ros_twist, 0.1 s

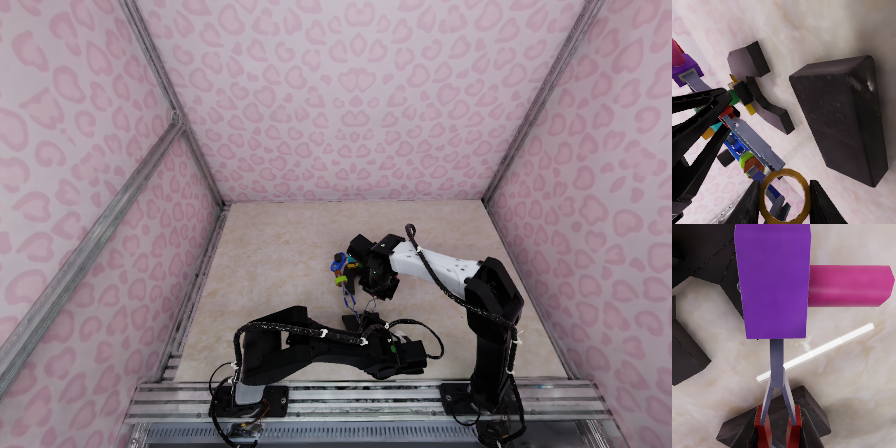R 268 -52 80, 7 -3 -100, -49 -87 0, 22. L 187 -10 83, 82 11 -56, -56 34 -76, 33. Camera -133 67 872, 66 0 -75, -1 -100 -1

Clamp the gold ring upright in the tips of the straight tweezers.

right_twist: {linear: {x: 0.003, y: 0.000, z: 0.001}, angular: {x: 0.00, y: 0.00, z: 0.00}}
right_gripper: {position: 0.016}
left_twist: {linear: {x: 0.002, y: -0.004, z: 0.002}, angular: {x: 0.00, y: 0.00, z: 0.00}}
left_gripper: {position: 0.000}
